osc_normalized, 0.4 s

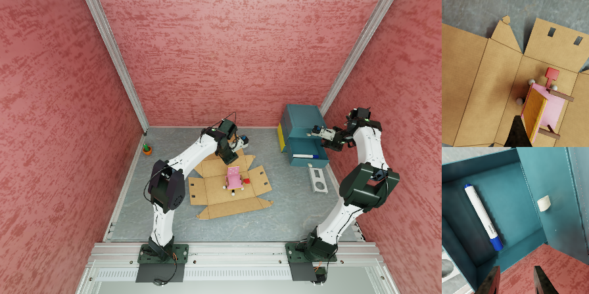R 439 -440 216, 49 10 -87, 82 -41 41, 33. L 371 16 168, 21 -37 -90, -88 -48 0, 0. Camera -130 85 869, 64 -2 -77, -1 -100 2

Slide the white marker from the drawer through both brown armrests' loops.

[0.058, -0.032, -0.079, -0.167, 0.146, 0.201, 0.27, 0.000, 0.000, 0.000, 0.000, 0.000, 0.000, 1.00]
